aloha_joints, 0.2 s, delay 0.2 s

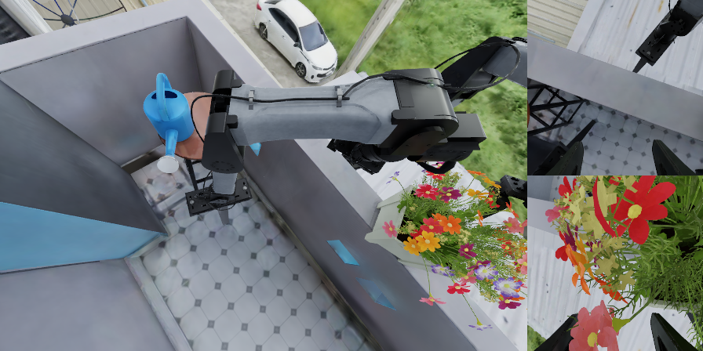R joints 173 80 99 -80 3 48, -300 -265 319, -49 11 -87, 74 58 -34, 65. L joints -111 92 108 -91 -26 -58, -42 -5 297, 32 -37 -87, -76 -65 -1, 63. Camera -168 313 672, 28 -24 -93, -31 -94 15
[-1.940, 1.611, 1.880, -1.581, -0.451, -1.015, 0.69, 3.015, 1.389, 1.736, -1.396, 0.045, 0.841, 0.70]

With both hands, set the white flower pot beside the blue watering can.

[-2.067, 1.748, 2.025, -1.566, -0.575, -1.134, 0.70, 3.012, 1.468, 1.776, -1.349, 0.200, 0.758, 0.70]
